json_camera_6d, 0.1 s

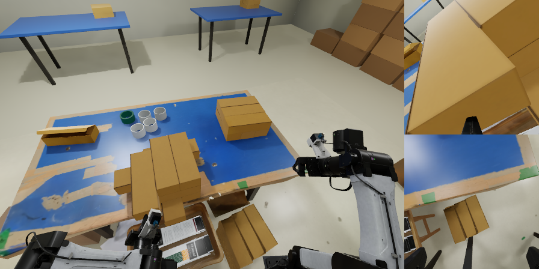R 403 128 652, -4 24 97, 100 2 4, 95. L -214 315 644, -21 -45 87, 84 37 40, 0. Camera 861, 2 -68 -73
{"right": {"position": [0.403, 0.128, 0.652], "rotation": [0.008, -0.970, 0.242, 0.999, 0.019, 0.040], "gripper": 0.095}, "left": {"position": [-0.214, 0.315, 0.644], "rotation": [0.501, -0.811, -0.304, 0.840, 0.370, 0.397], "gripper": 0.000}}

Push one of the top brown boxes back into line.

{"right": {"position": [0.403, 0.128, 0.652], "rotation": [0.008, -0.970, 0.242, 0.999, 0.019, 0.041], "gripper": 0.095}, "left": {"position": [-0.219, 0.296, 0.665], "rotation": [0.531, -0.774, -0.346, 0.813, 0.350, 0.465], "gripper": 0.000}}
